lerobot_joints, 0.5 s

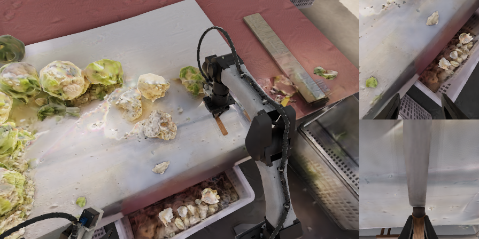R joints -4 142 131 -89 0 -1, 436 -265 57, -16 1 -99, -7 -100 0, 16. L joints 25 66 46 -57 38 71, 231 223 128, 41 -49 -77, -77 -64 0, 57. Camera 160 26 746, 41 -19 -89, -41 -91 1
{"right_j1.pos": -4.4, "right_j2.pos": 141.5, "right_j3.pos": 130.8, "right_j4.pos": -88.7, "right_j5.pos": -0.1, "right_j6.pos": -0.7, "right_grip.pos": 17, "left_j1.pos": 25.2, "left_j2.pos": 66.5, "left_j3.pos": 45.6, "left_j4.pos": -57.3, "left_j5.pos": 38.4, "left_j6.pos": 71.3, "left_grip.pos": 61}

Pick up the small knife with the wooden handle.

{"right_j1.pos": -4.6, "right_j2.pos": 139.0, "right_j3.pos": 131.0, "right_j4.pos": -90.4, "right_j5.pos": -0.3, "right_j6.pos": -0.9, "right_grip.pos": 9, "left_j1.pos": 25.2, "left_j2.pos": 66.5, "left_j3.pos": 45.6, "left_j4.pos": -57.3, "left_j5.pos": 38.4, "left_j6.pos": 71.3, "left_grip.pos": 62}
